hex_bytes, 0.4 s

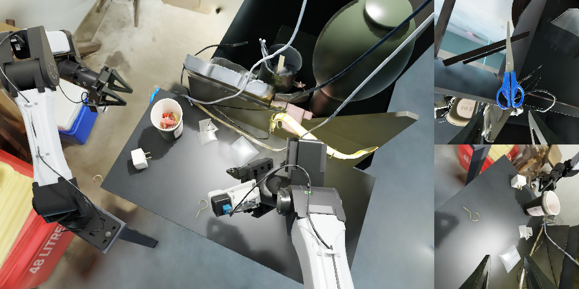R 35 660 169, -63 70 34, -16 -55 82, 42. L -269 833 469, 89 38 -26, 13 35 93, 55. Camera 807, 0 93 35, 100 0 0

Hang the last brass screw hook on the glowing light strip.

92F776A39B6377D70289E800800800800800800658
